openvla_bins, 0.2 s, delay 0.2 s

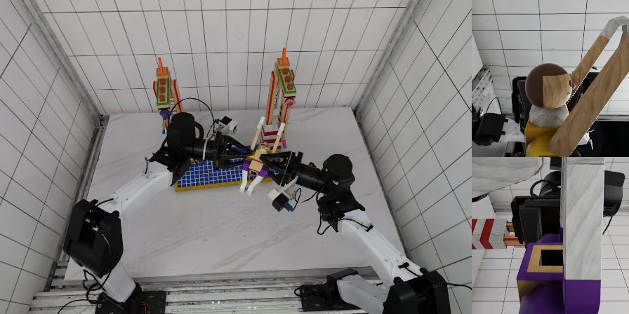R 75 12 737, -93 -33 18, 3 -55 -84, 31. L 32 -4 745, 99 14 -4, 5 -54 -84, 26. Camera 933, 0 -55 -83

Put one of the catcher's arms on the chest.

129 126 128 130 128 130 145 128 128 128 128 128 128 0
